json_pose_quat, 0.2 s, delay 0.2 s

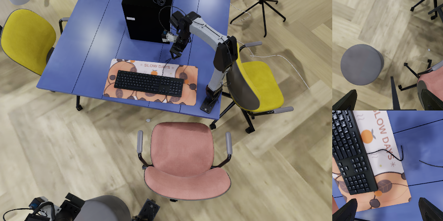R 309 -476 177, 19 13 -97, 11 -99 -11, 88. L 279 443 296, 46 0 -89, -2 -100 -1, 92. Camera 9 154 1074, 18 -30 -94, -86 -51 0
{"right": {"position": [0.309, -0.476, 0.177], "rotation": [0.059, -0.992, -0.051, -0.097], "gripper": 0.088}, "left": {"position": [0.279, 0.443, 0.296], "rotation": [0.002, -0.971, 0.011, -0.238], "gripper": 0.092}}

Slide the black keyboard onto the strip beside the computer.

{"right": {"position": [0.291, -0.446, 0.143], "rotation": [0.088, -0.988, -0.112, -0.067], "gripper": 0.089}}
